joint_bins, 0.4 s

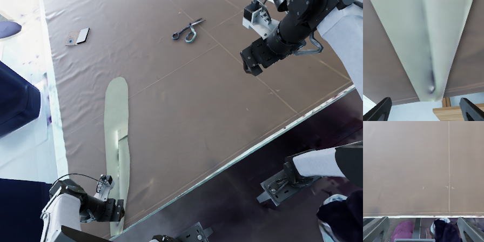R joints -13 77 99 -85 -5 -12, 274 -274 312, 46 -1 -89, 1 -100 1, 92. L joints 31 91 57 -53 -9 57, 212 396 56, -6 16 -99, -44 -89 -12, 92. Camera 0 11 705, 52 -2 -85, -45 -86 -25

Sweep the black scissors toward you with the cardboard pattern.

128 128 128 128 128 128 255 128 129 129 128 128 128 255
